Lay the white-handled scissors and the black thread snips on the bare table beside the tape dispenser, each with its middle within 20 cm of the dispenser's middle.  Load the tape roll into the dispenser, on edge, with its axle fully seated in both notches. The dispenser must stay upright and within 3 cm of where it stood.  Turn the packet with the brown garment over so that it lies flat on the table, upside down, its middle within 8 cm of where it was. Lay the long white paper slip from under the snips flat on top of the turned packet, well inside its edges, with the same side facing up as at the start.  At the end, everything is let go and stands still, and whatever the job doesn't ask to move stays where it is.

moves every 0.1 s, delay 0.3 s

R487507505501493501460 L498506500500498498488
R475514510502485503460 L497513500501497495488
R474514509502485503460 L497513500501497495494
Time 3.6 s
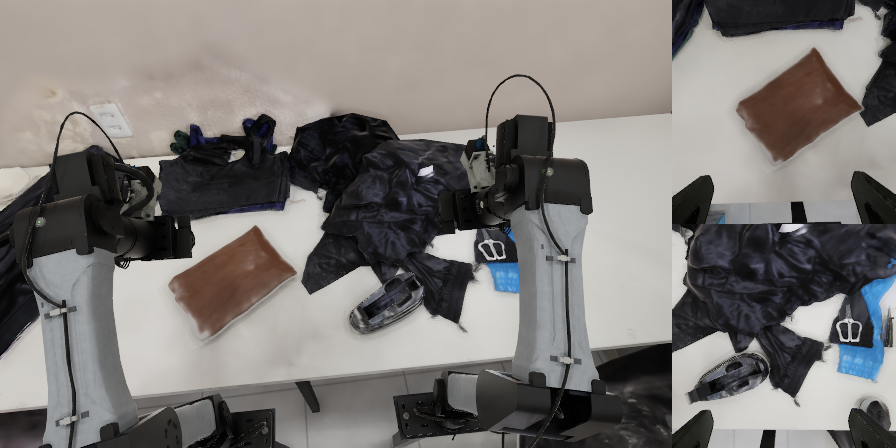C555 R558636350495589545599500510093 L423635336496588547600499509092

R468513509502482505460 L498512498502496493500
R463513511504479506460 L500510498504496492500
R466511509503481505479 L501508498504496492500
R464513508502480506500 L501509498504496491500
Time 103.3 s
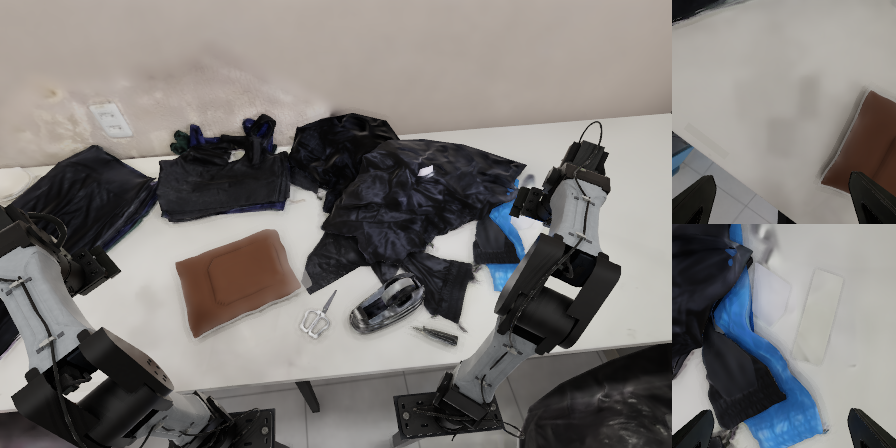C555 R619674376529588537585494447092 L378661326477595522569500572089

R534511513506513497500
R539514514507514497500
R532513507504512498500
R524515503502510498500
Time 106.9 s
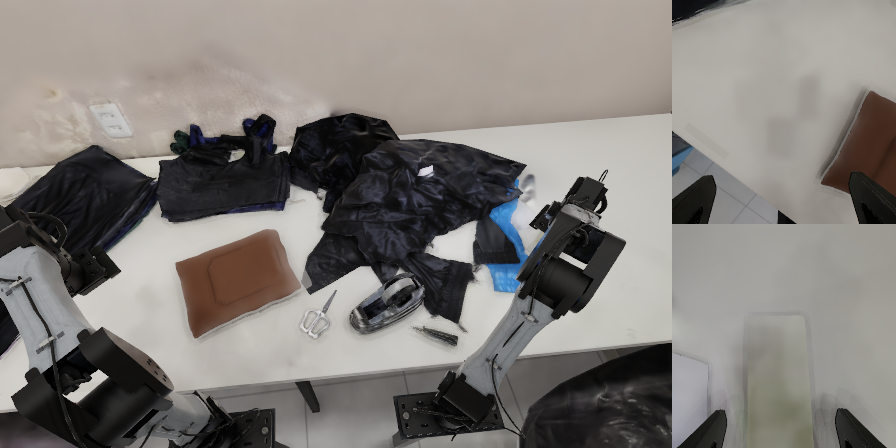C555 R644705384542582538567500426075 L378661326477595522569500572089

R497509501499497501500
R498508502500497500500
R498508503500497500500
R497507502500497500500
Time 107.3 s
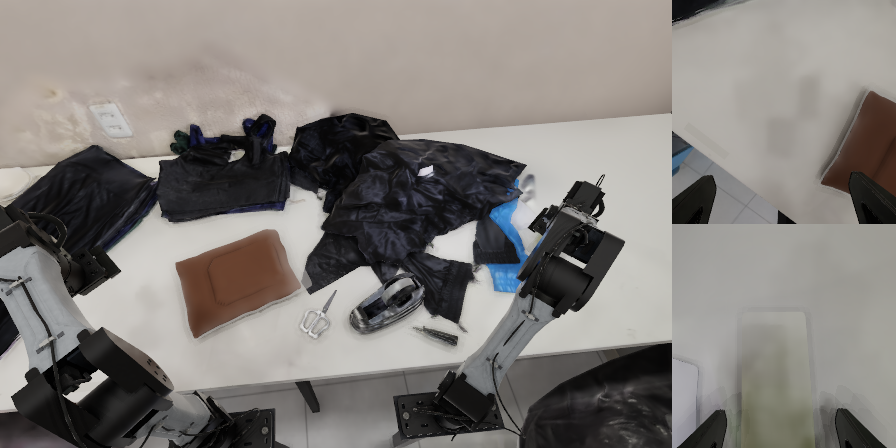C555 R644708384542583537567500425075 L378661326477595522569500572089

R497506502499497501500
R497505502499497501500
R497504502499497500500
R497504502499497500500
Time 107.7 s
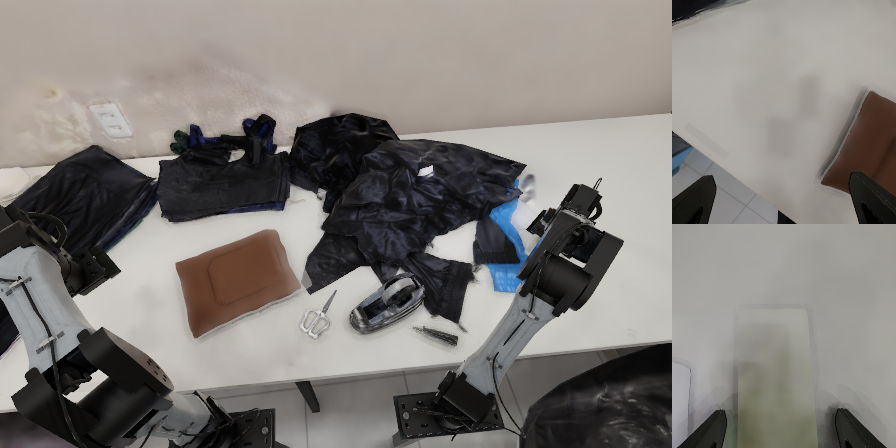C555 R645710384543582538567500425075 L378661326477595522569500572089

R497504502499497501500
R497504501499497501500
R497504502499497501500
R497504501499497501500
R497503501
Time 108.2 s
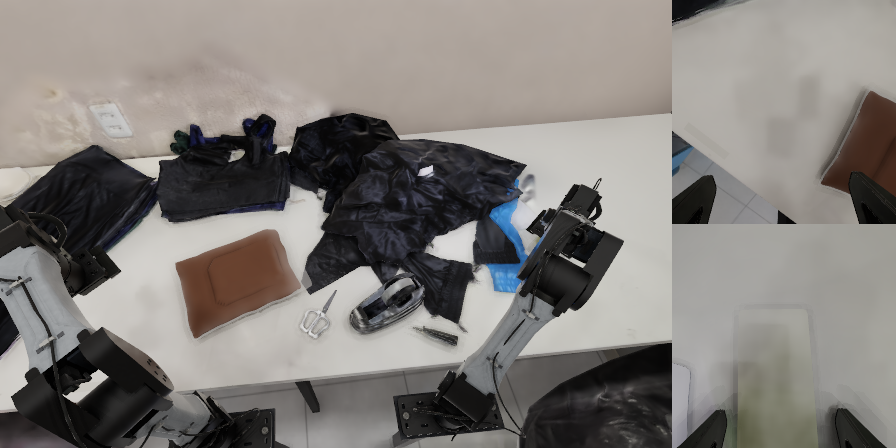C555 R645710384543582538567500425075 L378661326477595522569500572089

R498504501
R498504501
R498503501
R498503500
R498503501
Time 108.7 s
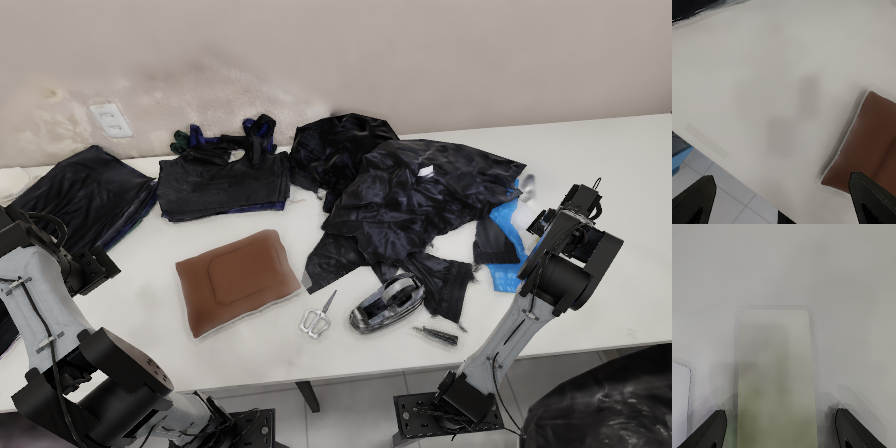C555 R645710385543582538567499426075 L378661326477595522569500572089

R498503501
R498503500
R499503500
R499503499
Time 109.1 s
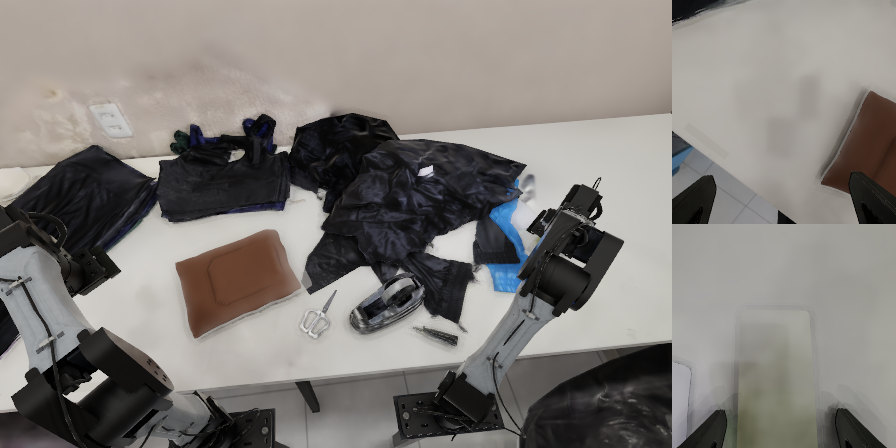C555 R645710385543582538568499427075 L378661326477595522569500572089

R499503499
R499503499
R500503499
R500503499
R500503499
R500502499
R500502499500500500464
R500502499500500500464
R499503498499501500483
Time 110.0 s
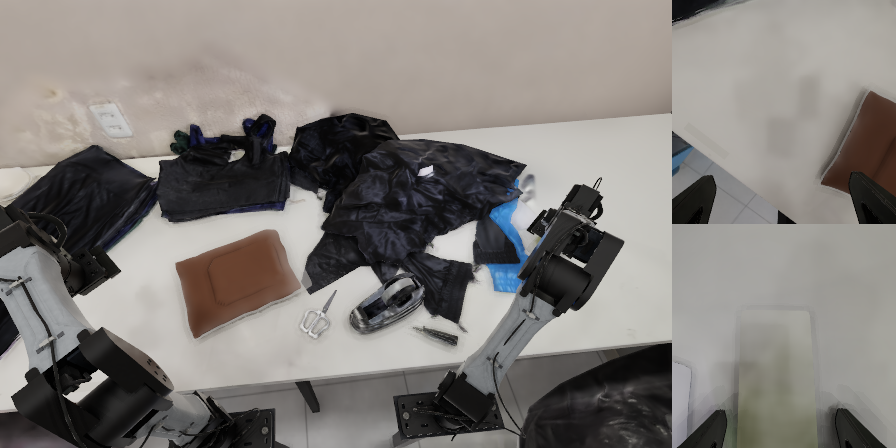C555 R645710385542582539568499427075 L378661326477595522569500572089

R499503497499501500492
R500502497499501500492
R500502497499501500492
R500502497
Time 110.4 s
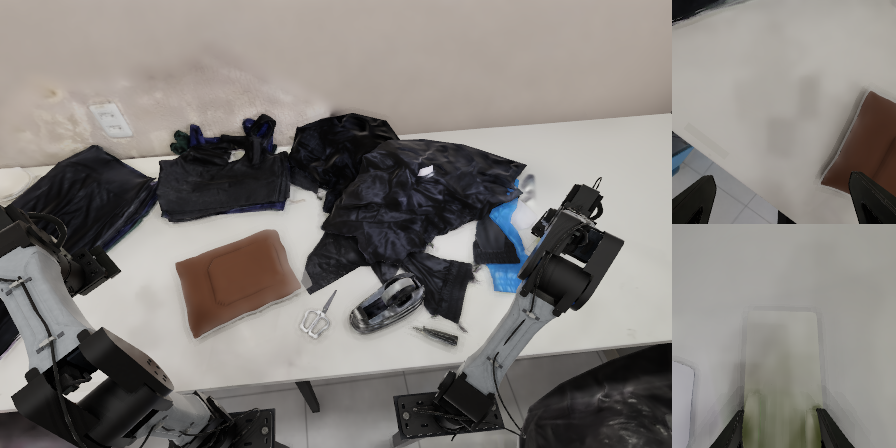C555 R645710385542582539569500427047 L378661326477595522569500572089

R500502497
R500502497
R500502497
R500503497
R500502497
R500498497
R500494497
R501484497
R501474498
R502461499
R504448502503501497490
R506448504505501495490
R508450507507501493490
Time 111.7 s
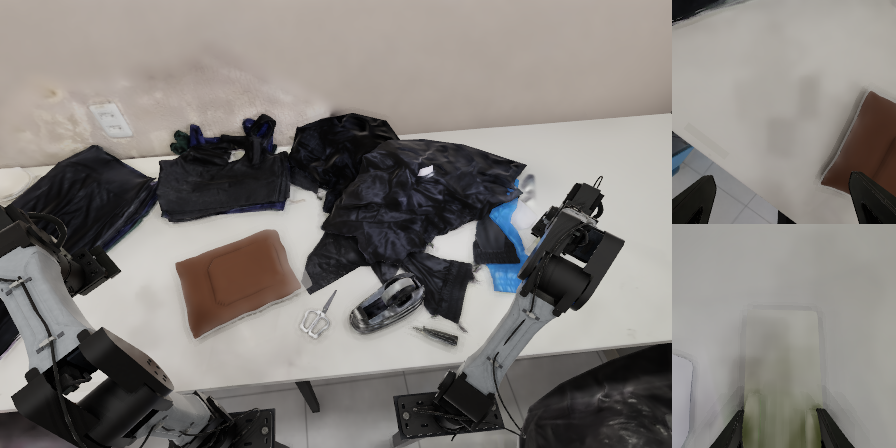C555 R643710383538585535569499427047 L378661326477595522569500572089

R510450509508501492490
R511450509508501492490
R511450509508501492490
R511450510509501492490
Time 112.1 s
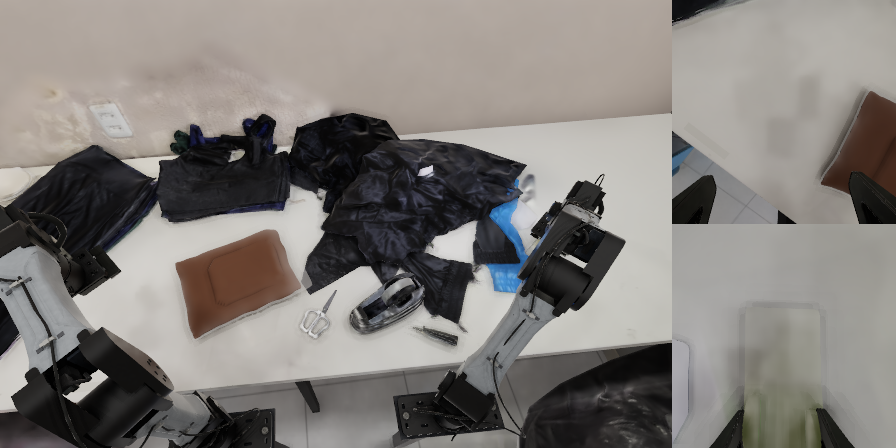C555 R642710382536588532569499427047 L378661326477595522569500572089

R511452510509501492490
R509457509508501493490
R506469507506501495490
R503486503503501497490
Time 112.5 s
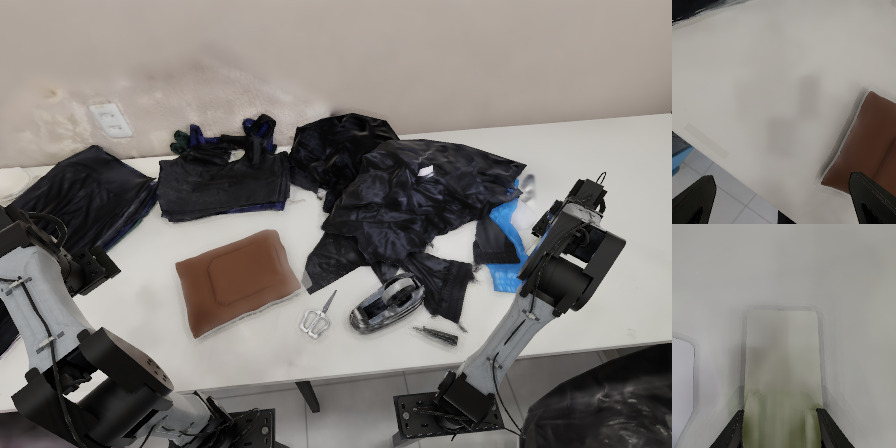C555 R643705383537586534569499427047 L378661326477595522569500572089

hold
R500506498
R500506498
R500506498
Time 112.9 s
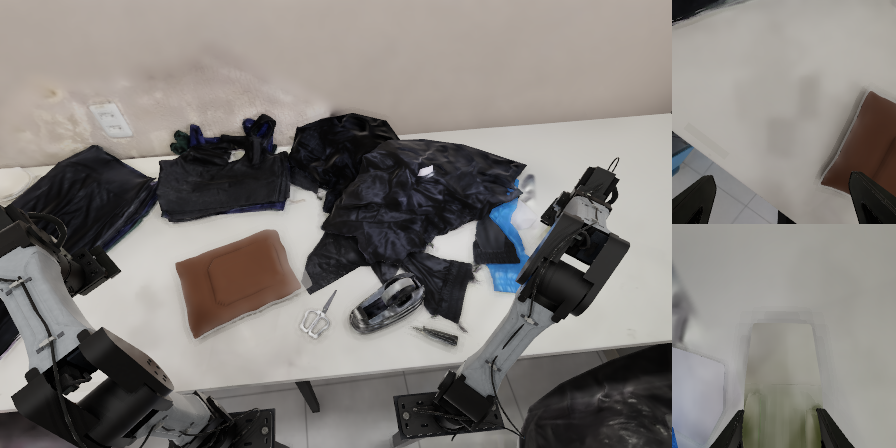C555 R645696385541582539569500427047 L378661326477595522569500572089

R499506498
R499506498
R499506498
R499506497
R499506498
R498506498
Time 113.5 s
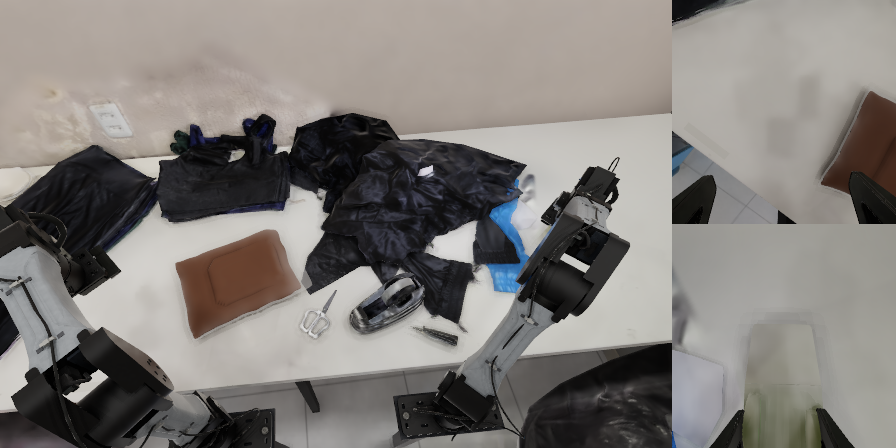C555 R645696385542582539568499427047 L378661326477595522569500572089

R490484498499496501490
R482462497498493501490
R466446497499485500490
R457428506505478497490
R466439511507480496490
R462461507504480498490
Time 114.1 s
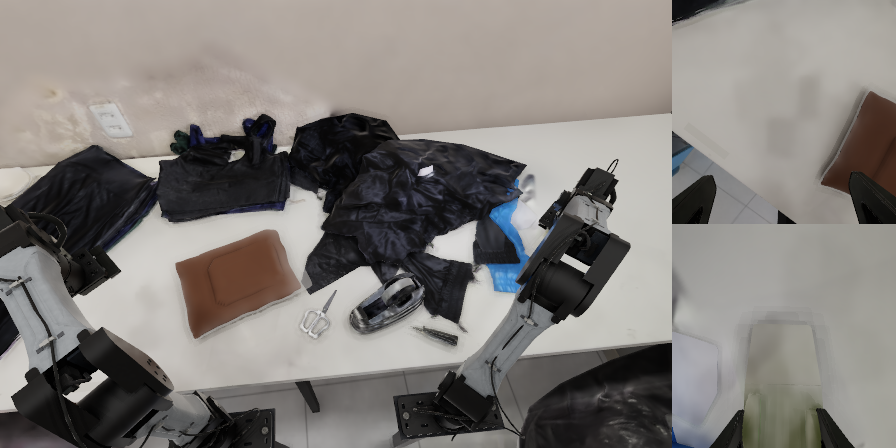C555 R640695380537587533570498428047 L378661326477595522569500572089

R458484501500480501490
R450492498498478502490
R461488502500482501490
R461484502502482500490
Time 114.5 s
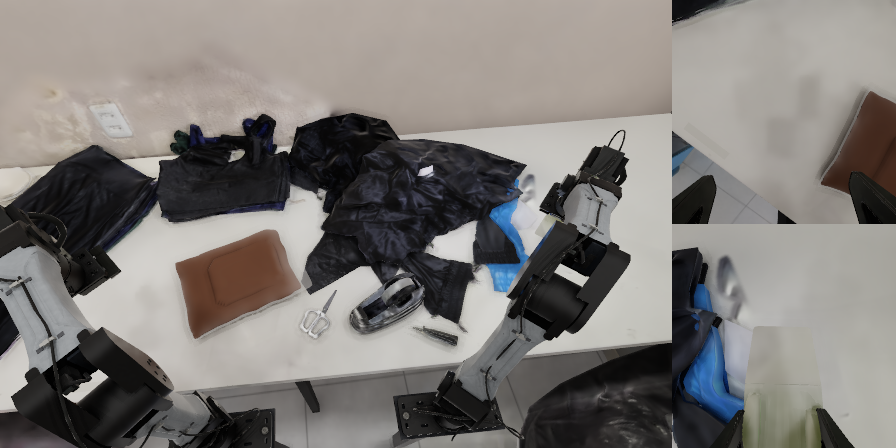C555 R632678382536582544579498439047 L378661326477595522569500572089

R457487500502482500490
R449491499501480501490
R458491502501483501490
R458491501502483500490
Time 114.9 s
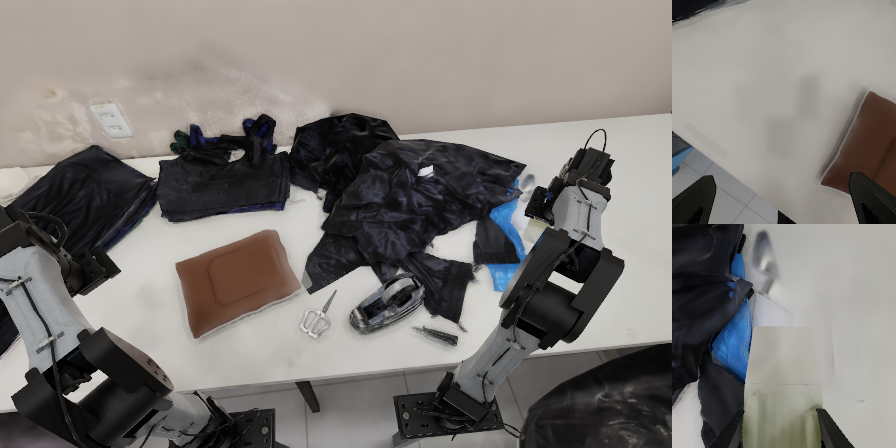C555 R621677380528584547587498451047 L378661326477595522569500572089

R456494498501482500490
R449494497501480501490
R460492501502483501490
R459492500502483501490
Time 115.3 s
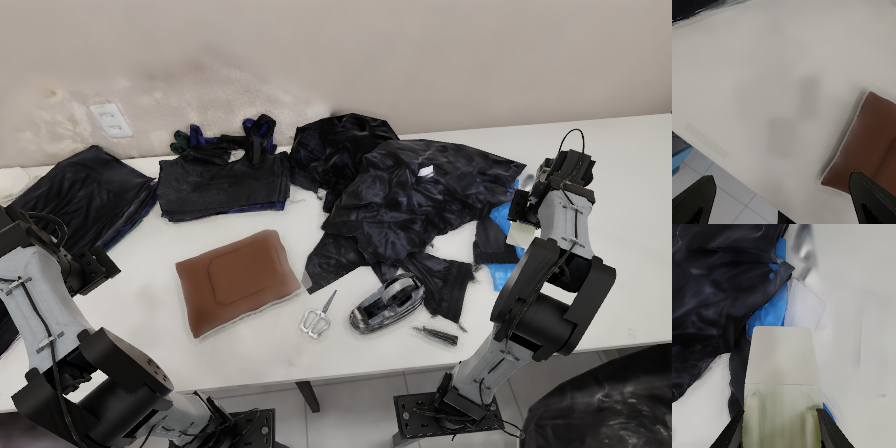C555 R607677379520585549594498466047 L378661326477595522569500572089

R455495497501482501490
R448496496501480501490
R458494497502483501490
R459494497502484501490
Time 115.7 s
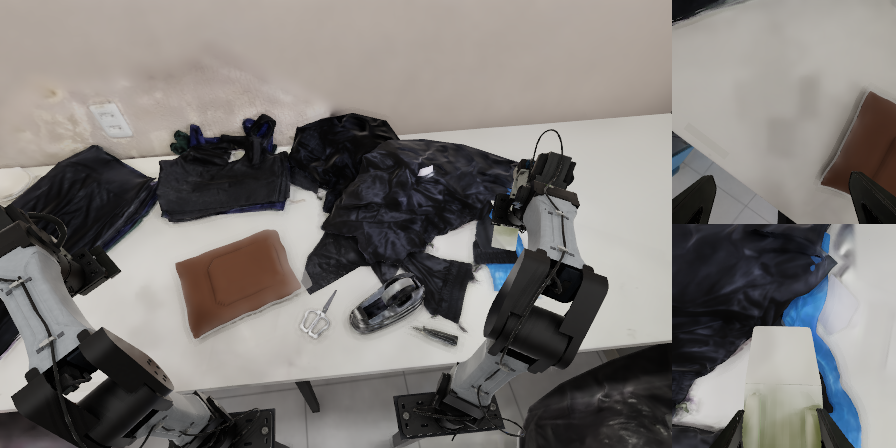C555 R595676378513585552598498479047 L378661326477595522569500572089

R456495496501483501490
R449496496500480502490
R459496496501483502490
R460496496501484502490
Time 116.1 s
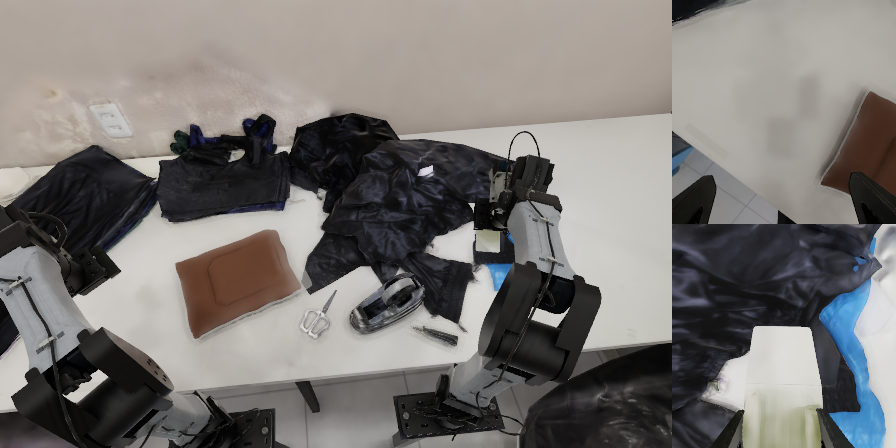C555 R585675377506584553600498491047 L378661326477595522569500572089

R456497495501483501490
R448496494501481501490
R459496494501484502490
R460496494501484502490
